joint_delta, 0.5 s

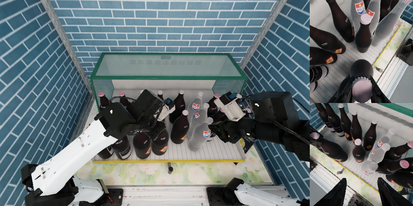R joints 34 63 99 -82 -1 -1, 192 -175 387, 58 39 -71, 56 -83 1, 59. L joints -51 83 100 -69 1 0, 217 29 327, 38 -49 -79, -79 -62 0, 28. Camera -61 61 798, 65 -2 -76, -1 -100 1

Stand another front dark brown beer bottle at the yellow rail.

R500500500500500500501 L498506478568498499472
